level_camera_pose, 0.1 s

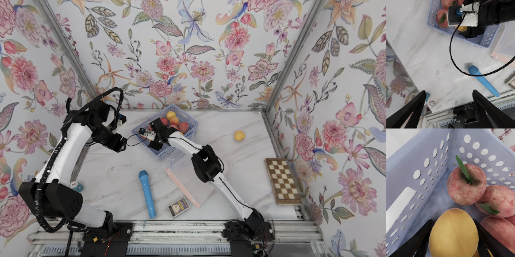R -227 851 609, -49 77 40, 30 -28 91, 71. L -343 651 444, 4 97 25, 91 6 -40, 84. Camera 880, 0 77 64, 100 0 0
R443713402451577540530472591071 L414663361504597525591506460084

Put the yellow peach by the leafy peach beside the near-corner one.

R443712402451577540530472591070 L414663361504597525591507460084
